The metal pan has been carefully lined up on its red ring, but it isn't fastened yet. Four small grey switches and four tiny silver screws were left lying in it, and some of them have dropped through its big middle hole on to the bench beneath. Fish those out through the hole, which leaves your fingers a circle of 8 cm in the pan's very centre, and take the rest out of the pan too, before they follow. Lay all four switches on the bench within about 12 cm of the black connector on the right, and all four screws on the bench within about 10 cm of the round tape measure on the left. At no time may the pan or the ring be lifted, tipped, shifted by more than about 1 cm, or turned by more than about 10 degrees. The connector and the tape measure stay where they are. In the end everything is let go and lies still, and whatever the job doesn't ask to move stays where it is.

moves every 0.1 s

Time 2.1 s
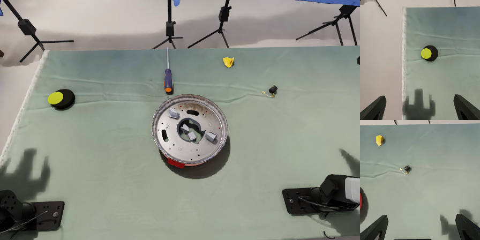C564 R614572327499588547600499505092 L380573318500588547600498505092

R493503497499498500460
R485507495499496500460
R468515488497491499474
R456518483497488499492
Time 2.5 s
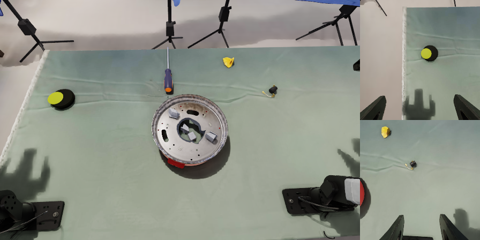C564 R608576326495590543599499512049 L380573318500588547600498505092

R444521479497485498500
R438524477496484497500
R435528475495484496500
R435529476496486496500
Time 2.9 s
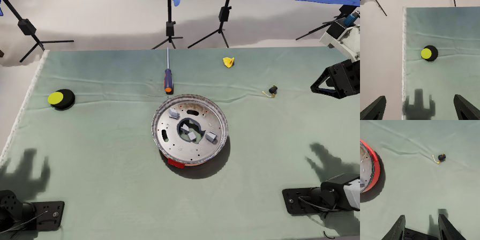C564 R582586316487593534591498541046 L380573318500588547600498505092

R436530476496487496500
R436531478496487495500
R435534479495486494500
R433535478496486494500
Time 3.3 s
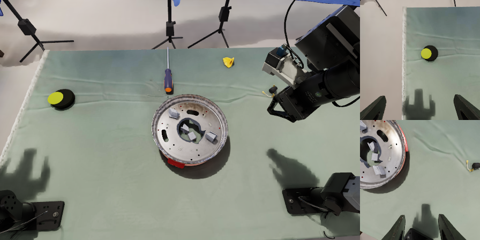C564 R561595309485595526580496559046 L380573318500588547600498505092

R434535478496485494500
R434536478497485493500
R442533483498487495500
R447527488500488497500
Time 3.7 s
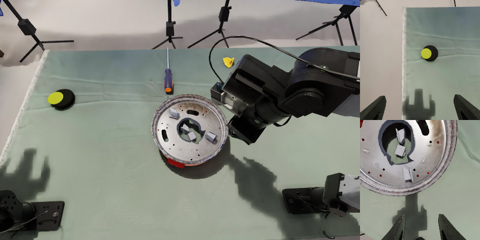C564 R537611300491598516564493577046 L380573318500588547600498505092

R461517496501492500500
R470512500502495501500
R481506503502497502500
R486503503502498503500
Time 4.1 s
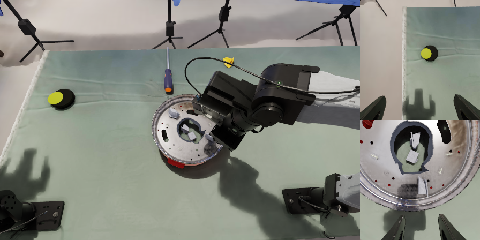C564 R530617298491599515559493580046 L380573318500588547600498505092

R490499504502499503500
R493499502
R494499502
R494499502
R494499502
R494499502
R494499502
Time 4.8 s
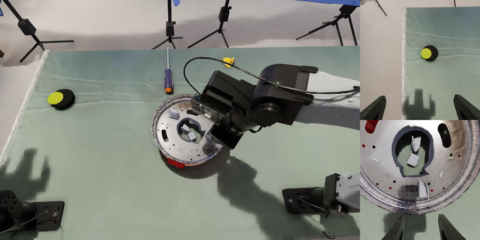C564 R529618299490598515559493580046 L380573318500588547600498505092

R495498501
R496497501
R496497501
R496497502
R497497502
R497496502
R497496502
R497496502
R497496502
R497496502
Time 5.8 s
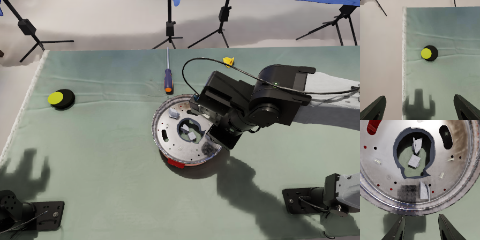C564 R528618299490598516559493581046 L380573318500588547600498505092

R498497501
hold
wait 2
R500506502
R500512504
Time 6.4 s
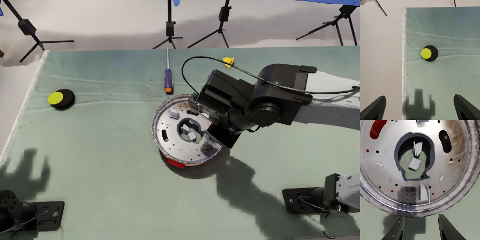C564 R526617300487598517559494581046 L380573318500588547600498505092

R502521506
R508532505498500496500
R510538503497500495500
R511539504497501495500
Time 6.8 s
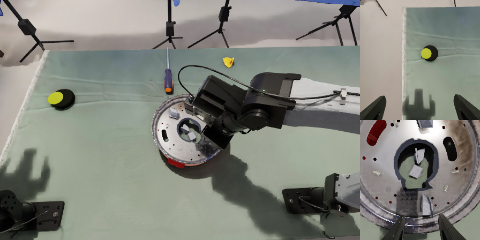C564 R524624301485597518558494581046 L380573318500588547600498505092

R510533503497501496500
R511529502497501496500
R511523500497501496500
R511520500497501496500
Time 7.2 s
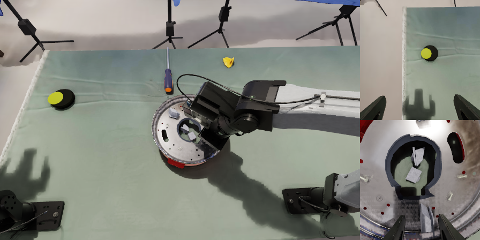C564 R524629303486597518558493581046 L380573318500588547600498505092

R511516499498501497500
R511513499498501497500
R512511498497501496500
R511510499497501497500
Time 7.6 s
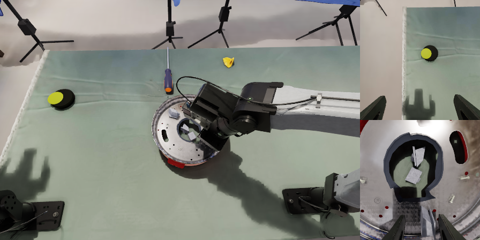C564 R524631303486597518557493582046 L380573318500588547600498505092

R511510499498501497500
R511510499498501497500
R511510498497502497500
R511510498497502497500
R511510499498501497500
R511510499498501497500
R511510498497501497500
R511510498497502497500
R511510499498502497500
R511510498498501497500
R511510498497501497500
R511510498497501497500
R511510498497502497500
R511510498497502497500
R511510498498501497500
R511510499498501497500
R511510499497501497500
R511510498497502497500
R511510498497502497500
R511510498498502497500
R511510498498501497500
R511510498497501497500
R511510498497501497500
R511510498498501497500
R511510498497502497500
R511509498497502497500
R511509498498501497500
R511509498498501497500
R511510498498501497500
R511510499497502497500
R511510498497502497500
R511509498498501497500
R511509498498501497500
R511510498497501497500
R511510498497501497500
R511509498498502497500
R511509498498502497500
R513511499497502497500
R516513499498501497500
R517513499498501497500
R517512499498501497500
R514507500498501498500
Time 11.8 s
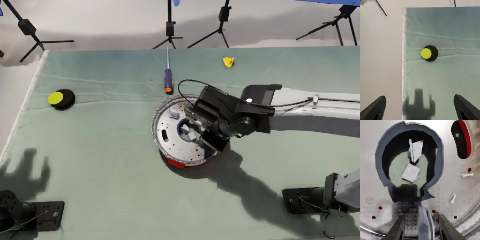C564 R525633303488598517557493582046 L380573318500588547600498505092

R512505500
R511504499
R510504498
R510504498
R510504498
R510504498
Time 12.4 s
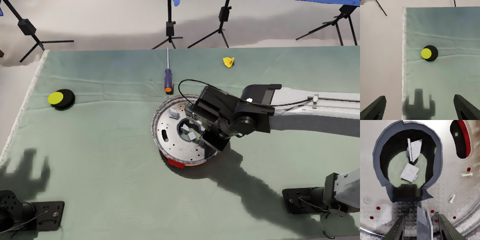C564 R526634303488598517557493582046 L380573318500588547600498505092

R510504498
R509503499
R507503499
R505502499
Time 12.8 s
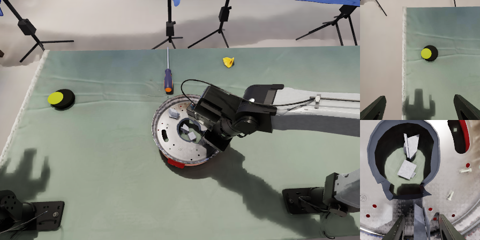C564 R527634303488598517558493581046 L380573318500588547600498505092

R504502498
R504502498
R504502498
R504502498
R504503498
R504502498
R503502499
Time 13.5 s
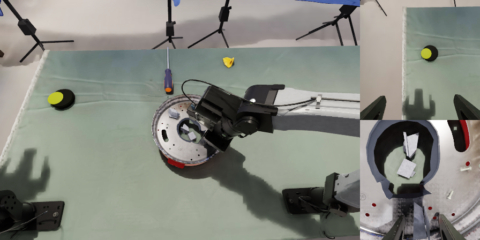C564 R528634303488598517558493581046 L380573318500588547600498505092

R502502499
R502502499
R502502499
R502502499
R502502499
R502502499
R502502499
R502502499499500499460 L508503499499502500460
R502502499500500499460 L517506497499504500460
R501501501500500499476 L536513493497509500460
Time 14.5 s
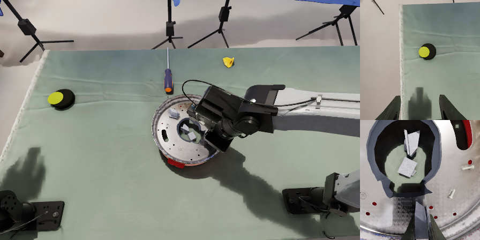C564 R528634302488598516558494581016 L384576318502590544600498500047

R501501501500501499484 L550515489497513501466
R501501501500501499484 L565517485497516501477
R501501501500500499484 L571520484497517501493
R500493502502500501490 L574523483495516502500
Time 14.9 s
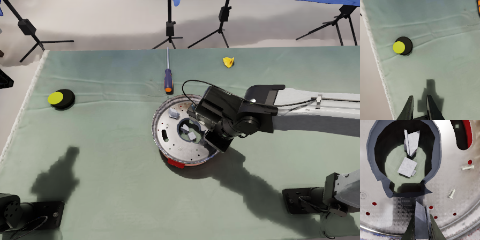C564 R528634302488598516558494581016 L408584313512592536597498475019

R499486502503500504490 L573525484495515502500
R500478502503501505490 L572526485495514503500
R498469501504500506490 L572529487494514504500
R501465503503501505490 L573532487493515505500
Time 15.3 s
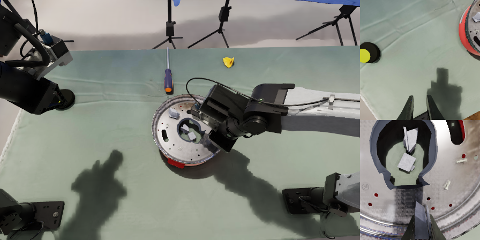C564 R531631301488598516558494581016 L435593306516595527588498452019

R504463505503501505490 L574531487494515505500
R517464518503504505490 L574530487495516505500
R527464530503506506490 L576526489496517504500
R542473541502507506490 L579520491497518503500
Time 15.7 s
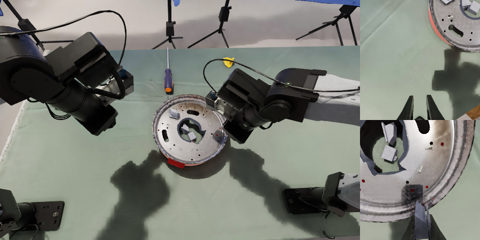C564 R541623307489598517564494576016 L460606300512598514575500434019

R550485544501507505490 L582518491498518502500
R556496542499506503490 L583520490498519502500
R556500541498504502490 L583522488497520503500
R554503543498503503490 L573523489498519503500
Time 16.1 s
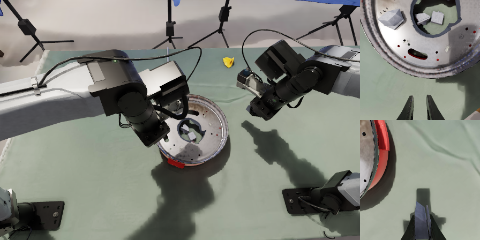C564 R563623322490598516575496566016 L487616297509599508560501420019

R553505544499502503490 L565523490498518502500
R546519543499501503490 L543520493499513500500
R540531543499501502490 L529517496499509498500
R521541531 L515511498500505498500
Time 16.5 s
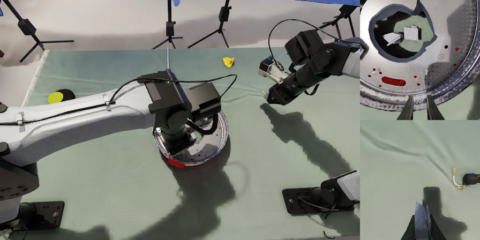C564 R581630337490598517581498558016 L498625294505600504550501413019

R507545520498497501490 L513506500500503497500
R495537511498496502490 L510502498500503497500
R492528506499497502490 L507502497500502498500
R492517506 L506502497
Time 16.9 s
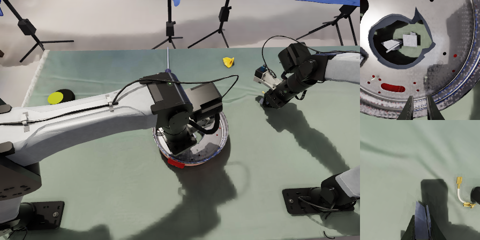C564 R583643340490598515580499560016 L500625295508600505549501413019

R493511506 L504502496
R493507505 L504503496
R493504504 L504503496
R493502504 L503503496
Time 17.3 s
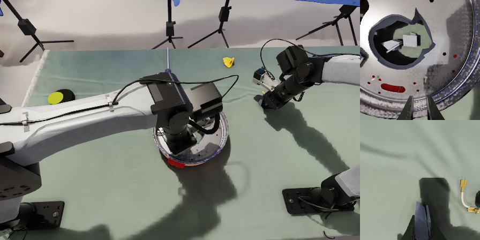C564 R583644340490598515580499560016 L500625295508600505549501413019

R493501505 L504503496
R493501505 L503503496
R495500505 L503503496
R495499505 L503503496
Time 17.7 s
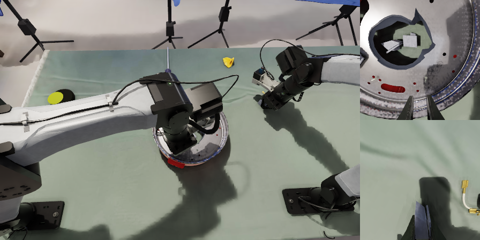C564 R582645340490598514580500560016 L500625295508600505549501413019

R495499505 L503503496
R495499505 L503503496
R495499505 L503503496
R495499505 L502502496
R496499505 L501502498
R497498505 L501502499
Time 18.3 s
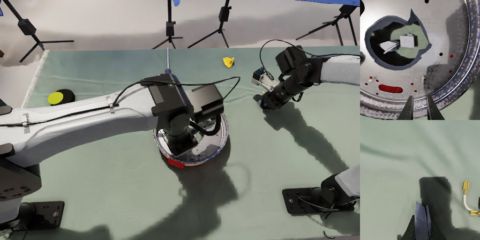C564 R582645340489598514580500560016 L501625294508600505548500412019

R498498505 L501502499
R498498504 L501502500
R498498504 L501502500
R498498504 L501502499
R498498504
R498498504
R498498504
R498498504
R499498503
R499498502
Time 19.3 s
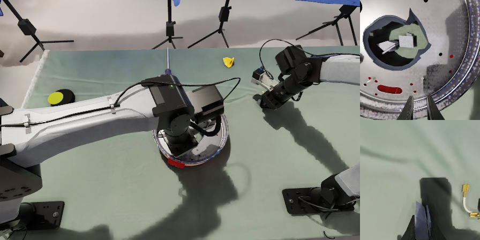C564 R582645341489598515580500560016 L501626294508600505548500412019

R499498502
R499498502
hold
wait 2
R500499500500500500530 L503504501
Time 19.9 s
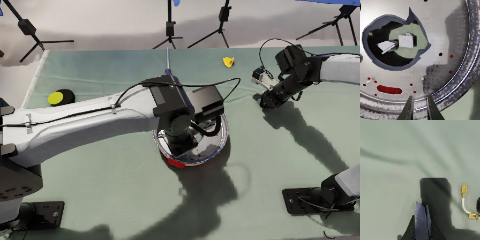C564 R582645341488598515580500560020 L501626294508600505548500412019

R500499500500500500530 L505508500
R500499500500500500522 L506514500
L505518500
L502518500
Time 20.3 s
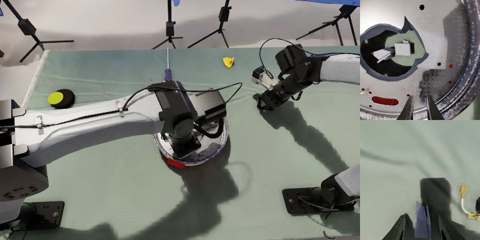C564 R582645341488598515580500560045 L504630294510599505548500412019

L498517499
L497514499
L497510499
L497507499
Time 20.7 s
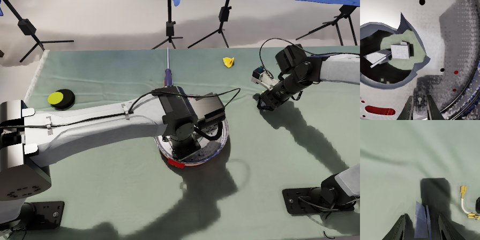C564 R582645341488598515580500560045 L504633294509599505548500412019

L497505499
L497504499
L497503499
L497503499
L497503499
L497503499
L497504499
L497503499
L497503499
L497503499
L497503499
L497503499
L497503499
L497503499
L497503499
L497503499
L497503499499499501480
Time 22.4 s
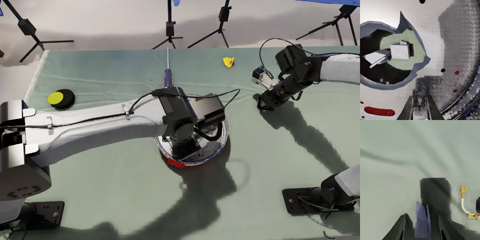C564 R582645341488598515580500560045 L504634294509599505548500412012

L497503499499499501480
L497502499
L497502499
L497502499
L497502499
L497502499
L498493499500500500496
L499484500501500498496
R499492502503500501500 L500476500502500496496
R499483505506500501500 L500468500502500496496
R499462500506499502500 L491459503502500496496
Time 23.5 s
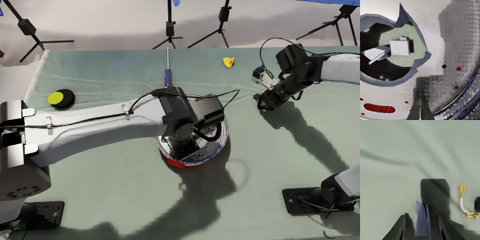C564 R582643341488598515580500560045 L502634293506600504548500412004

R499443496507499502500 L487450509503501494496
R478436492508494503500 L471448523504502491496
R458439489508490504500 L452450534504504491496
R436459483505486504500 L433463545504505493496
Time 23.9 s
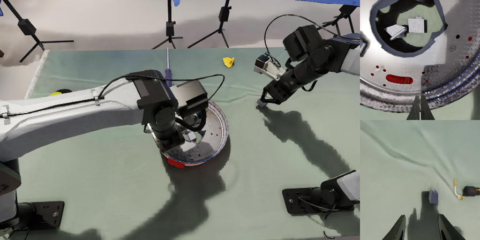C564 R573625337485597519573498568045 L490626298507600502547499412004

R427475482504486504500 L428475548504507494496
R421486481503486504500 L426483545503509496496
R421493481501487503500 L427486543503511496496
R422499482499487502500 L428485543504512496496
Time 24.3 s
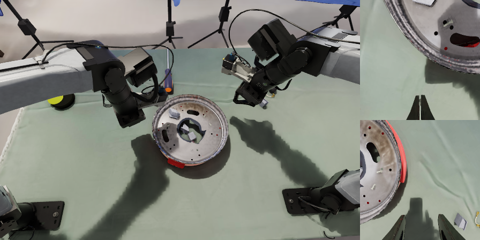C564 R544618330475595519556498583045 L464626313507600500545497411004

R423500483499488502500 L428485543505513495496
R423501484500488502500 L428484543505514495496
R422502484500487502500 L428485543505514496496
R430509486499489501500 L428487542505514497496
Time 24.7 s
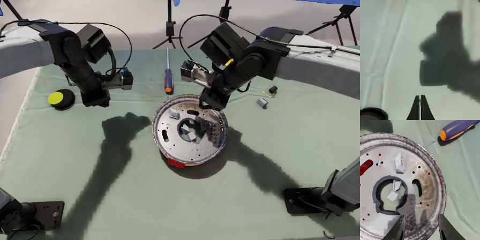C564 R516616325469594515539498592045 L439626328509600499540496408004

R438515489499490501500 L428490542506514497496
R458520494498494500500 L430499543505514497496
R472521498499497500500 L432508546505514498496
R485518501 L451524538504513498496
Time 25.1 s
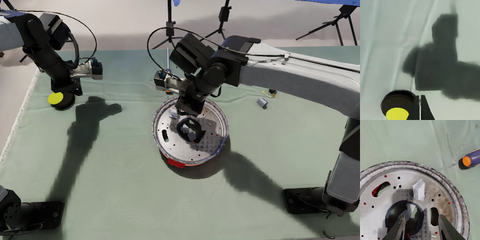C564 R502621322467594511531500595045 L414631340510599498533495406004

R489515502 L468533530504511499496
R492510502 L488528520505509498496
R495508502 L498524508503506498496
R496507502 L499516502501504499496
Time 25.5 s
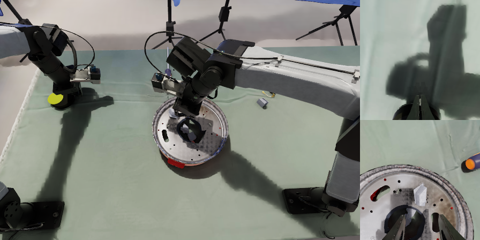C564 R501623322467594511530500595045 L410642345511599501526498403004

R496507503 L499510502
R496507503 L499504503
R496507503 L499500504
R496506503 L499498504
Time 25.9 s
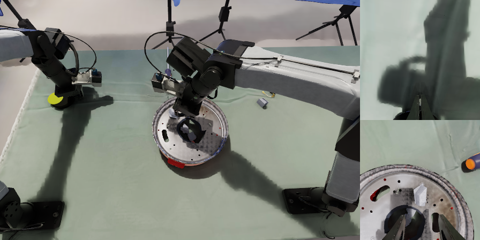C564 R501623322467594511530500595045 L410644345511599500525497403004

R496506503 L499497504
R498506502 L498497504
R498504502 L498497504
R498504501 L499497504
R498504501 L499497504
R498504501 L498497504
R498504501 L498497504
R498504501 L499497504
R498504501 L499497504
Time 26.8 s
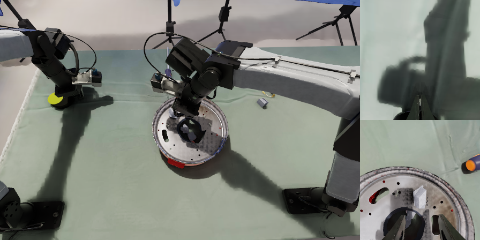C564 R500624323467594511531500595045 L410644345511599500525497403004

R499504501 L498497504
R500502501 L498497504
L499497504
L499497504
L498497504
L498497504
L499497504
L499497504
L498497504
L498497504
L498497504
L499497504
L499497504
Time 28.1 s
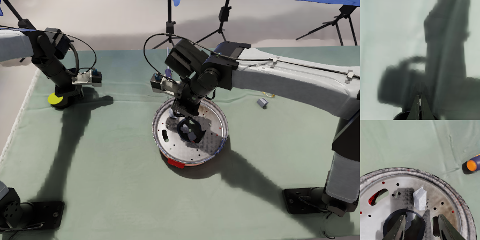C564 R500624323467594511531500595045 L410644345511599500525497403004

R498505500 L499497504502500499516
R496510499 L499497504502500499516
R495517499 L499497503501500499511
R495524497 L499498503
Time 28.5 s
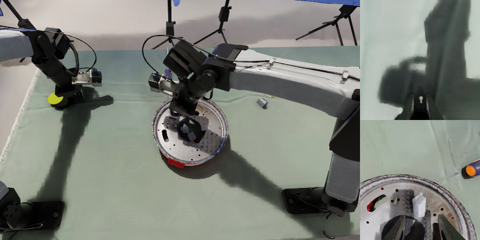C564 R497626324464593513532499595045 L410644345511599500525497403018

R497525496498500497500 L499497503
R500523496498500497500 L499497503
R502519496498500497500 L499497503
R504516496498500497500 L499497503
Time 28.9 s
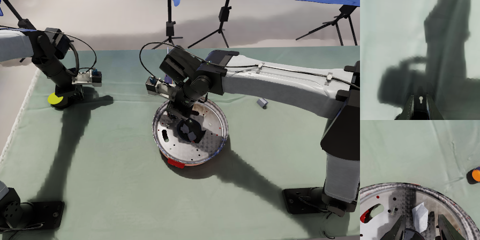C564 R495630324464593512532500595045 L410644345511599500525497403018

R505514495498500497500 L499497503
R505513495498499497500 L499497503
R506512495498499497500 L499497503
R506512495498499497500 L499497503
R506512495498499497500 L499497503
